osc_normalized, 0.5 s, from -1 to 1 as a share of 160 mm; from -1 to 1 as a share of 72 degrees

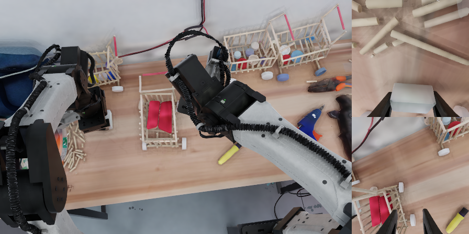R 323 -66 151, 50 -2 -87, -33 -93 -17, 34. L 349 183 20, -1 -16 -99, 99 10 -3, 53. Camera 53 24 816, 33 -4 -94, -13 -99 0

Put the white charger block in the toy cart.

[0.070, -0.504, -0.048, 0.105, 0.101, -0.173, 0.27, 0.006, 0.007, 0.095, 0.006, -0.040, -0.008, -0.01]
